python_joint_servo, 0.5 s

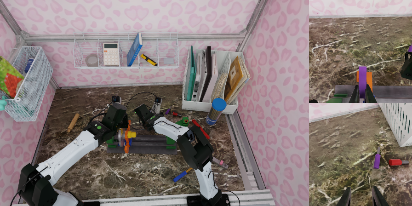R joints 37 120 86 -22 42 46, 463 -91 87, 72 -28 -63, -36 -93 0, 32. L joints -38 89 74 -31 -23 -25, 381 97 213, 74 -8 -67, -8 -100 3, 9. Camera -88 -45 979, 57 -3 -82, -5 -100 0
right.servo_j([0.653, 2.095, 1.493, -0.388, 0.733, 0.796])
right.gripper.move(0.032)
left.servo_j([-0.655, 1.554, 1.299, -0.544, -0.407, -0.432])
left.gripper.move(0.009)

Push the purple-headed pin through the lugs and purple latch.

right.servo_j([0.596, 2.177, 1.548, -0.489, 0.757, 0.956])
right.gripper.move(0.033)
left.gripper.move(0.000)
